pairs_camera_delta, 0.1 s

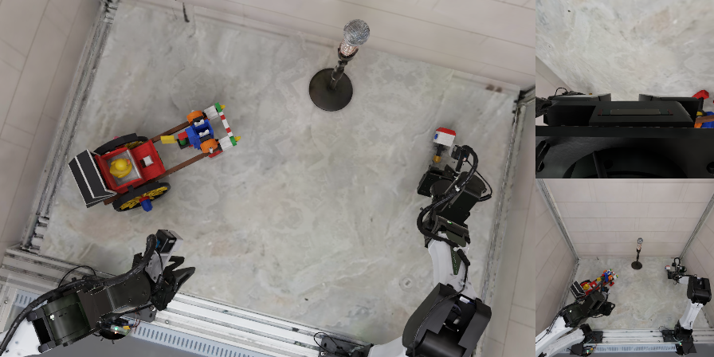R 432 -29 1109, 20 -61 77, -96 -27 4, 34. L -169 179 892, 64 -19 75, -71 -51 48, 30. Camera 1139, 0 -13 -99

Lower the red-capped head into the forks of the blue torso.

R: position x=+2 y=-4 z=+8 rotation rx=-0.4 ry=-0.5 rz=+0.3 grip=+1 | L: position x=+0 y=+0 z=+0
